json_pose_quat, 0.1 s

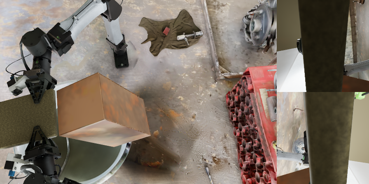R -279 -98 437, -15 99 -2, -19 -1 98, 19. L -278 -4 435, -8 -100 -1, 20 0 -98, 19. Camera -13 -329 1199, 6 38 -92, 99 -15 0
{"right": {"position": [-0.279, -0.098, 0.437], "rotation": [0.011, -0.122, 0.703, 0.700], "gripper": 0.019}, "left": {"position": [-0.278, -0.004, 0.435], "rotation": [0.041, 0.098, 0.705, -0.702], "gripper": 0.019}}

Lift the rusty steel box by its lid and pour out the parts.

{"right": {"position": [-0.233, -0.096, 0.465], "rotation": [-0.056, -0.038, 0.713, 0.698], "gripper": 0.000}, "left": {"position": [-0.234, -0.004, 0.467], "rotation": [-0.044, 0.016, 0.714, -0.698], "gripper": 0.000}}
